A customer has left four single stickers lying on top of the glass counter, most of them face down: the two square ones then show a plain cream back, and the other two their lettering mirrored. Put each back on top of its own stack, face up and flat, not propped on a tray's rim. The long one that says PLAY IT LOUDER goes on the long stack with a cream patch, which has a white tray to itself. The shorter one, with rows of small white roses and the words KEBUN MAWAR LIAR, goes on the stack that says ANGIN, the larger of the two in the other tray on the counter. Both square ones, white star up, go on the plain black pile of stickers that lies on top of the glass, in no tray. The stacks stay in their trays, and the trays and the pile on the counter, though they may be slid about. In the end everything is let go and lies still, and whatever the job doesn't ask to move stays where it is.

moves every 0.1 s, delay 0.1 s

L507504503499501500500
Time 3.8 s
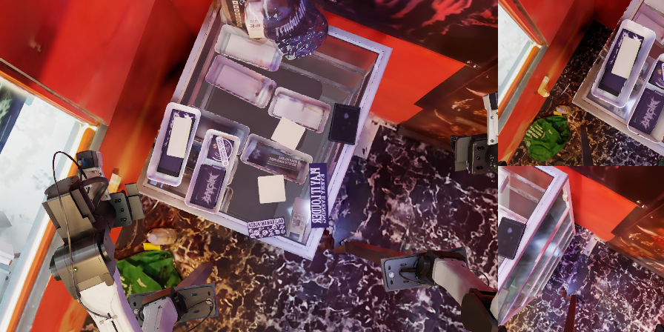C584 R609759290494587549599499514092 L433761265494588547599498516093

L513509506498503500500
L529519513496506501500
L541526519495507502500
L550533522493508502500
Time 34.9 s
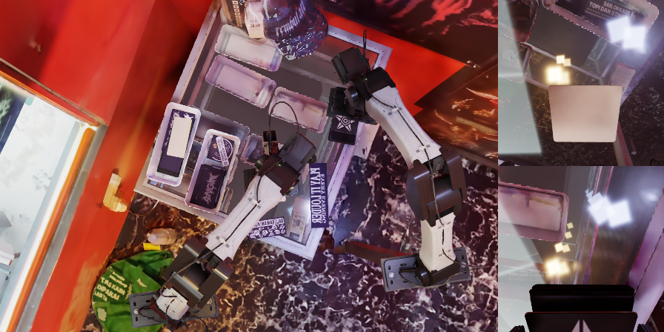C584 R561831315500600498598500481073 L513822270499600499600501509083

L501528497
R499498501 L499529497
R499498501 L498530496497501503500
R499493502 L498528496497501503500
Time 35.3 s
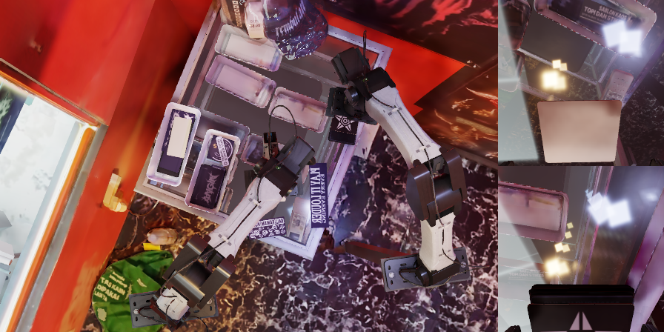C584 R561832315500600498598500481075 L514828271501600501600498509083

R498486503 L497528495496501504500
R498473504 L496526495496501504500
R496460508503500501500 L496524495496501504500
R496457508504500502500 L496522494496501503500
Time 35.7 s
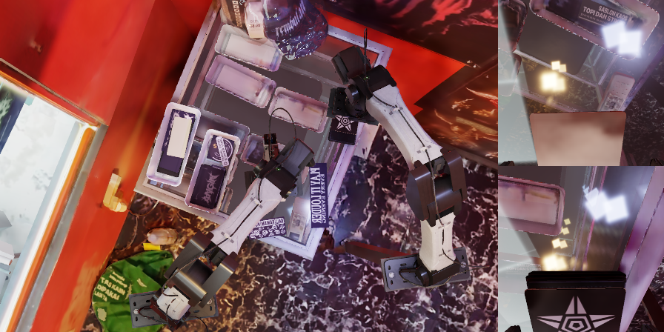C584 R561828314501600495598498481075 L514831271502600501600498508083

R496457508505500502500 L496521494496501503500
R496463506505500502500 L496519494496501504500
R496467507505500502500 L497516496496500503500
R497475506505500502500 L497516496496500503495
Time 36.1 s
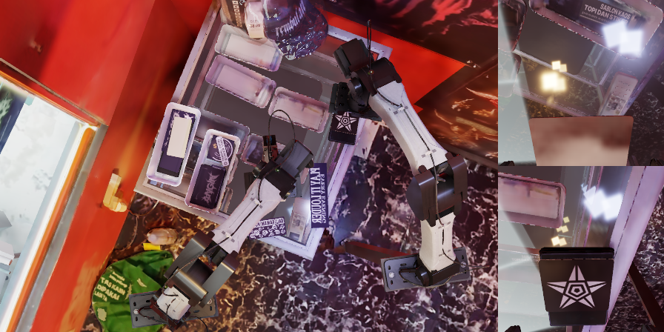C584 R561819315502600495598497481075 L514833270502600501600498508083

R497481506505500502500 L497516496496500503495
R497485504504500502500 L497516497496500503495
R497485504504500502500 L497513497497500503495
R497485504504500502500 L499507499498500502495
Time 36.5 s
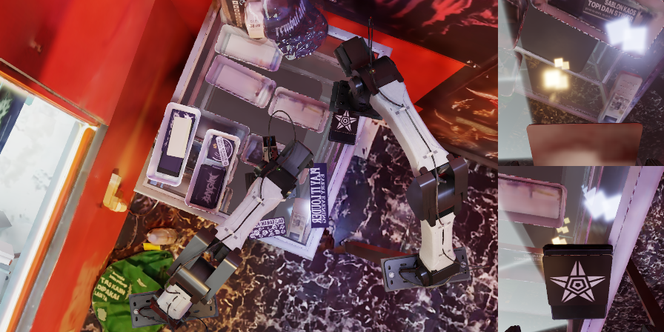C584 R561817315501600495598498481075 L513836269500600499600500508077

R498487504504500502500 L499503499499500501495
R499489502503500502500 L499503499499500501495
R499490502503500501500 L499503499499500501495
R499493501 L499503499499500501495
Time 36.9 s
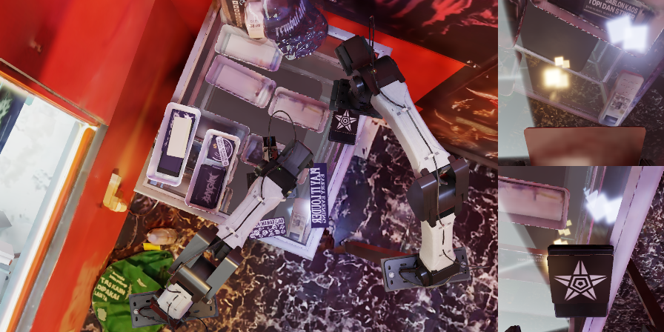C584 R561815316500600497598499481075 L513836269500600498600500508070

R499497501 L499503499499500501495
R500500500 L499503500499500501495
L499503500499500501495
L499503500499500501495
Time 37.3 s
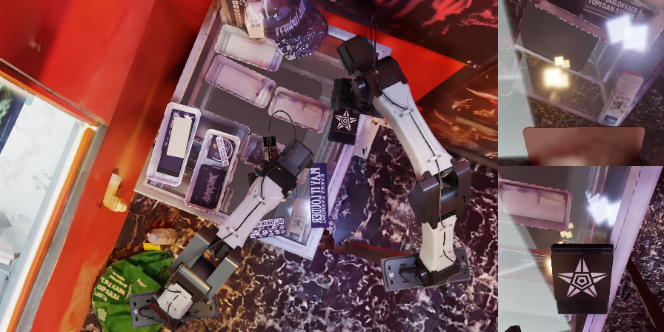C584 R561813316500600499598500481075 L513836269500600498600500508064

L499503500500500501495
L499503500500500501495
L499503499499500501509
L499503499
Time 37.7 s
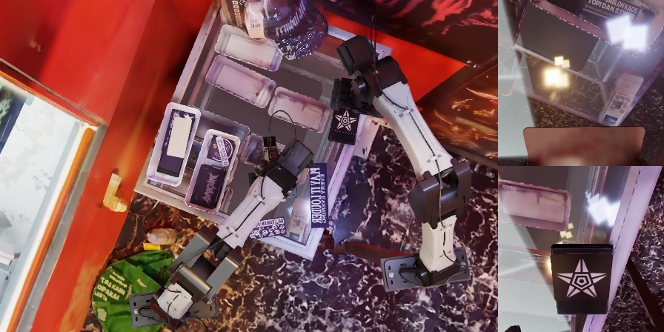C584 R561813316500600499598500481075 L514836269500600498600500508063

L499502500
L499502500
L499503500
R500500498501498501500 L499497500
R499499497502497502500 L499491500
R496495493506493505500 L500485501497497498500
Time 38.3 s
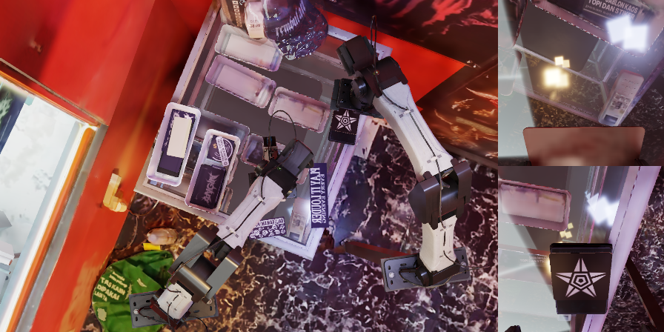C584 R561813316500600499598500481075 L513836269500600498600501508063

R493492491509490508500 L501480502496494495500
R491489486511487509500 L505476506496491491500
R488489483511485510500 L507472509496488489500
R486490480510483510500 L506470511496486488500
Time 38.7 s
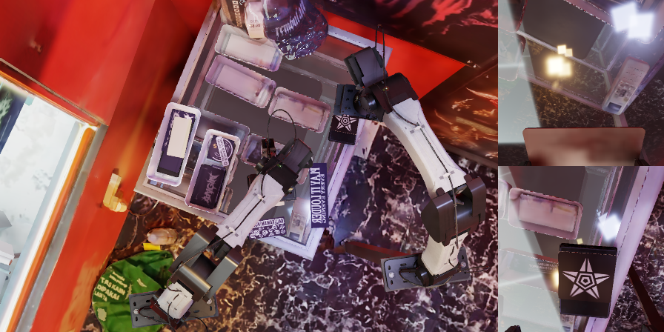C584 R561810314492599513599509488075 L512834267499600491599502510063

R485492479510482510500 L506469511496486487500
R485493479510482510500 L507468510495486487500
R485492478510482510500 L507467510495486487500
R485492478510482510500 L508466511496486487500
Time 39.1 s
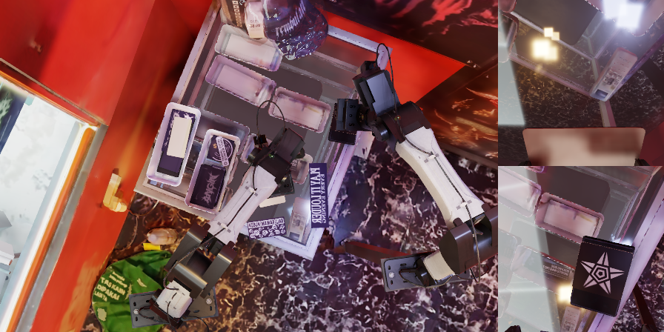C584 R558806310480594527598519504075 L512829267508598483598496521063

R484492478510482510500 L507467510496486487500
R484492478510482510500 L507468510496486488500
R484492478510481510500 L506467510496486488500
R484492478511481510504 L506467511496486487500
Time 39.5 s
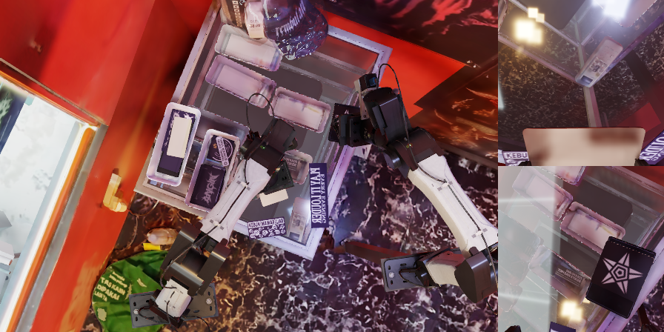C584 R555801305466586537594528521075 L513824268517596477594491532063

R483493477511481510500 L506467511495485487500
R483493476511481510500 L506467511495485488500
R483493476511481510500 L506467511495486488500
R484493477511481509500 L506469510495486488500
